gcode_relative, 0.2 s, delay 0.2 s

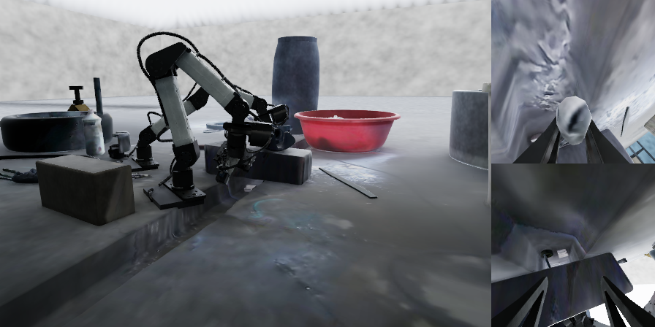R 182 -222 123, 24 57 -79, -66 69 30, 73. L 505 -31 90, 20 -33 -92, 67 -64 38, 30. Camera -331 -1163 394, 50 84 -23, 86 -51 -1

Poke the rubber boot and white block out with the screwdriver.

T1 G91 G1 X0.0 Y0.0 Z0.0 A0.0 B0.0 C0.0 S73.7
T2 G91 G1 X-1.3 Y0.6 Z-0.9 A0.2 B0.1 C0.2 S0.0
